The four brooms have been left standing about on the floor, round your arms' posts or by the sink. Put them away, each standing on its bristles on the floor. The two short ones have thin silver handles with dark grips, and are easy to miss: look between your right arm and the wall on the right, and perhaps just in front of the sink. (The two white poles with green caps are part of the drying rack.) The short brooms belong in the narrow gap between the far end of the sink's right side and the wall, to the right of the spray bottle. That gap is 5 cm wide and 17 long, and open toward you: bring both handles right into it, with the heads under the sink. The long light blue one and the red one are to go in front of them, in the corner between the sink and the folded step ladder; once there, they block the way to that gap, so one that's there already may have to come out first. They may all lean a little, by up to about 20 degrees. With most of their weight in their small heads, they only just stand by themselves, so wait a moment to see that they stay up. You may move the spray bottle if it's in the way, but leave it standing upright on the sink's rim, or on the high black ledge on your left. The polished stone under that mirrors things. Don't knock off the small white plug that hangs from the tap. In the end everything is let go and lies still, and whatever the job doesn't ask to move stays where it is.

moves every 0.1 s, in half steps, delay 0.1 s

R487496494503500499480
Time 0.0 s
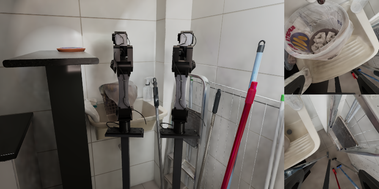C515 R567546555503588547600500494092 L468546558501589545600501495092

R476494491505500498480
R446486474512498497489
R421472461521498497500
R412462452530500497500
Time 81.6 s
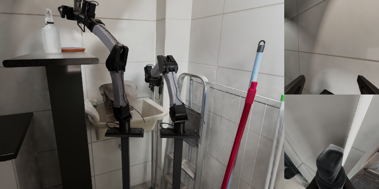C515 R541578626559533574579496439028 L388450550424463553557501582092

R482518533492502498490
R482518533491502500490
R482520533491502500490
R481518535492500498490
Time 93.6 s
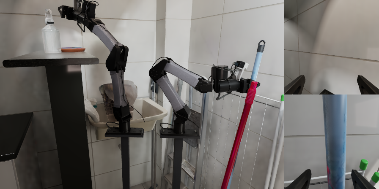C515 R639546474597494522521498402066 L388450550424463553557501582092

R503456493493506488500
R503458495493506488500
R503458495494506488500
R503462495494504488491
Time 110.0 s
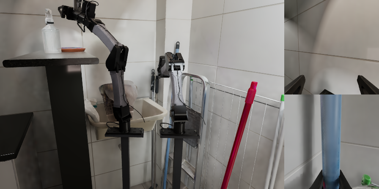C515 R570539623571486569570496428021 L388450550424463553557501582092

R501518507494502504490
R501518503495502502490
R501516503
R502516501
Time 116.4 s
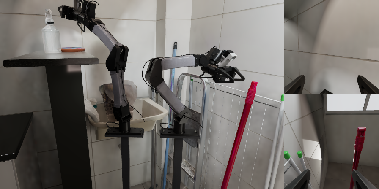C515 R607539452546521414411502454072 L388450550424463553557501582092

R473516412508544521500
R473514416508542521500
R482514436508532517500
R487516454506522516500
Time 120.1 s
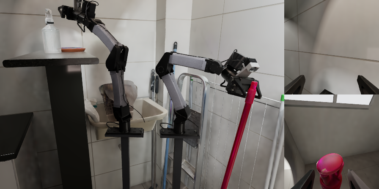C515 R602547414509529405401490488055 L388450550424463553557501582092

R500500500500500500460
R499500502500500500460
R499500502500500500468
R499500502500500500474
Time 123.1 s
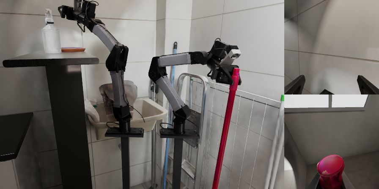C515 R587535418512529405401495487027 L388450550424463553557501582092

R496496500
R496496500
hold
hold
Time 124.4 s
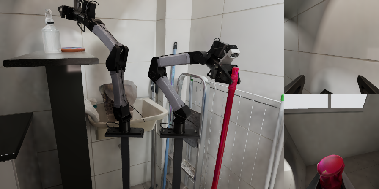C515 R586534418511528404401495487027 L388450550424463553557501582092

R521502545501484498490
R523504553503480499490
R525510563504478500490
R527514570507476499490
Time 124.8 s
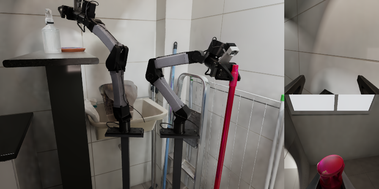C515 R589532425520525405403496478027 L388450550424463553557501582092

R527518579506472501490
R527518584508470502490
R523518586506468501490
R521516585506468501490
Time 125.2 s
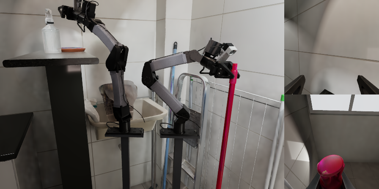C515 R596533438539525411409497459027 L388450550424463553557501582092

R517514586505468503490
R514512582504470502490
R510512582504470502490
R509514579501470503490
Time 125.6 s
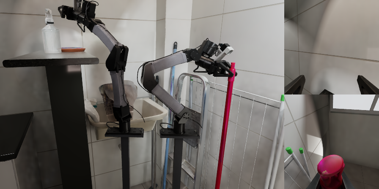C515 R602533454560526424421499438027 L388450550424463553557501582092

R505512582501470503490
R504512581499468502490
R498512583499466502490
R497514585498466504490
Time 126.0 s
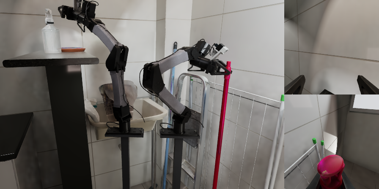C515 R605533470577526442439502421027 L388450550424463553557501582092

R491514584496464505490
R487514583496464505490
R480516579494464504490
R475514577492464503490
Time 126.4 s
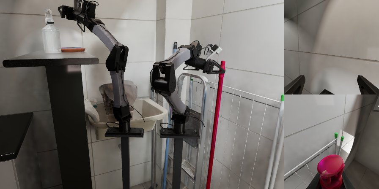C515 R605534487590527465463504407027 L388450550424463553557501582092

R469512574490462502490
R466508568489462499490
R460506561487462498490
R458506555487464498490
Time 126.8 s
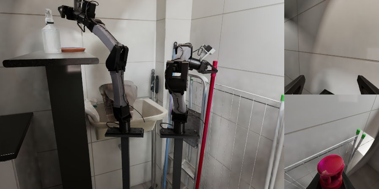C515 R601535503595529491490505401027 L388450550424463553557501582092

R456504550486464498490
R452508550488462501490
R450506549491462500490
R448506549493462501490
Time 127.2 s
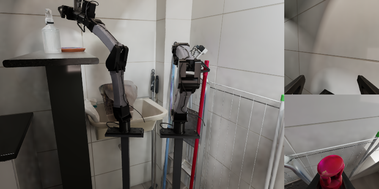C515 R594535514594530515516501401027 L388450550424463553557501582092

R449506551496464500490
R447504555496466498490
R440502567496464498490
R430502582497464496490
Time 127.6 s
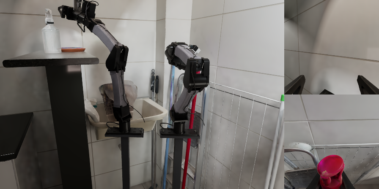C515 R585535524588530537538502407027 L388450550424463553557501582092

R426500595496466494490
R425496602496468494490
R433494603496474494490
R439494606495478491490
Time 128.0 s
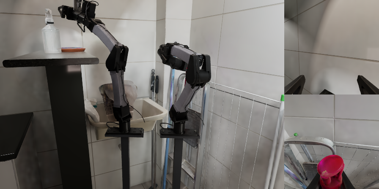C515 R574535540580530553555502416027 L388450550424463553557501582092

R452498606494482493490
R459500609494484493490
R474504607494488493490
R483510605495488496490
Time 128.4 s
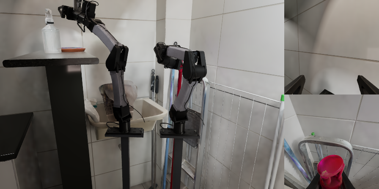C515 R566535556575528560562500422027 L388450550424463553557501582092

R491514598497490496490
R495516590497490496490
R496520582497490496490
R498524574496490498490
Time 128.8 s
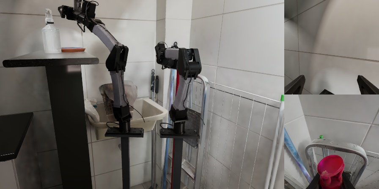C515 R566536570574527562565499424027 L388450550424463553557501582092

R498526561496492498490
R496528551496492500490
R493526539496492500490
R493526530496492500490
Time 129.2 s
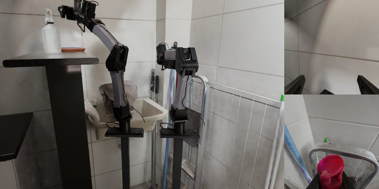C515 R567537578573526563566499425027 L388450550424463553557501582092

R492526521493494501490
R495526515493496501490
R494528513493496501490
R495528511493496501490
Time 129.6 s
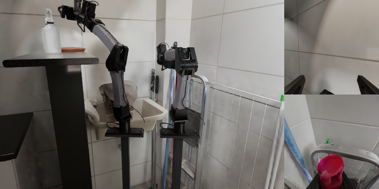C515 R567537580572525565567499426027 L388450550424463553557501582092

R495528511493496501490
R495528511493498501490
R496526509493498501490
R496522505
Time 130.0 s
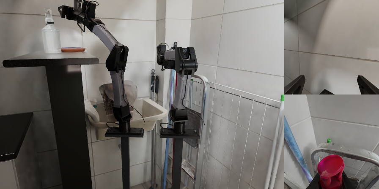C515 R567538581571526565568499426027 L388450550424463553557501582092

R497516501
R499510497
R500506496
R502504496
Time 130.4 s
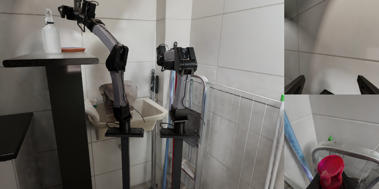C515 R566540582571527565568498427027 L388450550424463553557501582092

R502504496
R502504496
R502504496
R501502498
hold
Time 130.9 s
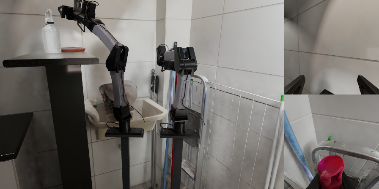C515 R566540581571527565568498427027 L388450550424463553557501582092

hold
hold
hold
hold
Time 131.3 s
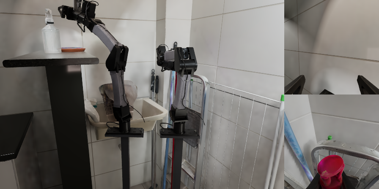C515 R566541581571528565568497427027 L388450550424463553557501582092

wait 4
R500506500
R500514500
R500522500
R500528500
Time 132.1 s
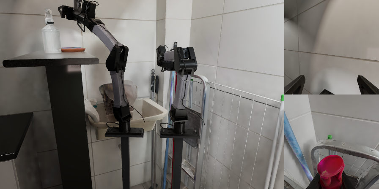C515 R566542581571528565568497427027 L388450550424463553557501582092

R500518500
R500506500
R500508500
R500508500
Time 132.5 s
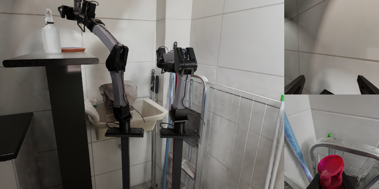C515 R566544581571528565568496427027 L388450550424463553557501582092

R500506500
R500508500
R501508498
R499506497
R499506497
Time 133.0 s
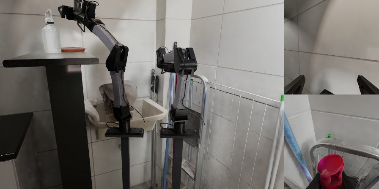C515 R566544581572527564568496427027 L388450550424463553557501582092

R498508499
R498508499
R498508499
R497506501
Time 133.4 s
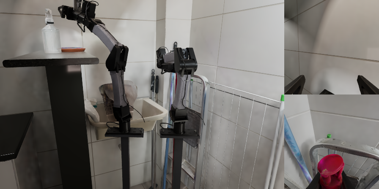C515 R567544581572526564567496426027 L388450550424463553557501582092

R497506501
R497506501
R497506501
R497506501
R497506501
R497506501
R497506501
R497506501
R497506501
R498506499
R496506503
R495508506
R490510515
R484512524498500499490
R478512538
R472514551495500497490
R464516558495500497490
R459516558493500497490
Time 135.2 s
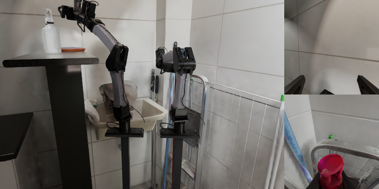C515 R565544585573526563567495426027 L388450550424463553557501582092

R457516557493500497490
R458514555493500497490
R463514551495500497490
R464514547495498497490
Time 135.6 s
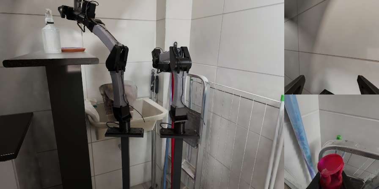C515 R560545593573527562566492425027 L388450550424463553557501582092

R469512538
R473512534495498497490
R476510526
R479510521
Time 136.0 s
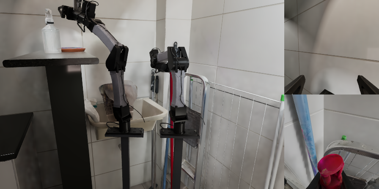C515 R558546597574527562566490425027 L388450550424463553557501582092

R481510517
R482508516
R483510516
R483508516
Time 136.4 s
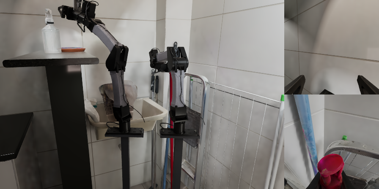C515 R558546597574527561566490425027 L388450550424463553557501582092

R483508516
R485508513
R489508508
R493508506
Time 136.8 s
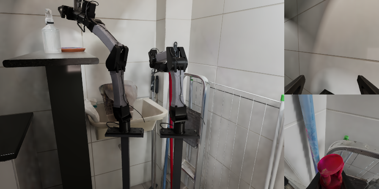C515 R556546599574527562566490425027 L388450550424463553557501582092

R493508506
R493508506498498499520
R493508506498498499520
R496506505498498499518
R504494497494500493500
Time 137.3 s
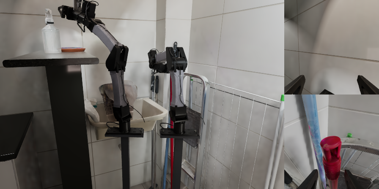C515 R555548600572529563567493426046 L388450550424463553557501582092

R508484493497502492500
R508484493497502492500
R508484493497502492500
R508484493497502492500
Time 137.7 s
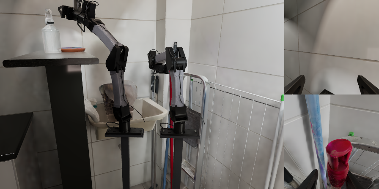C515 R554549601571530563568492427046 L388450550424463553557501582092

R508484493499504493500
R508486493
R507488494
R504488497
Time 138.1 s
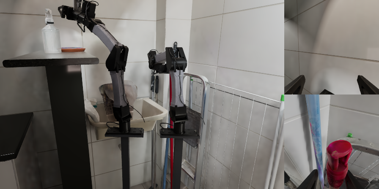C515 R555549600573529562567488427046 L388450550424463553557501582092

R504490497
R501492498
R501492498
R500492500
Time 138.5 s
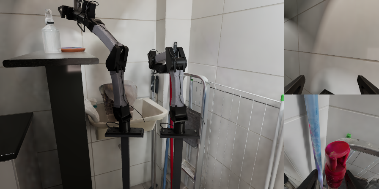C515 R555548600574528562566488426046 L388450550424463553557501582092

R500492500
R500492500
R500494500
R501494498
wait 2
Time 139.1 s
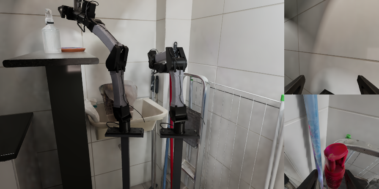C515 R555547600574528562566488426046 L388450550424463553557501582092

hold
hold
hold
R496502498499498502526
R493500497499498502526
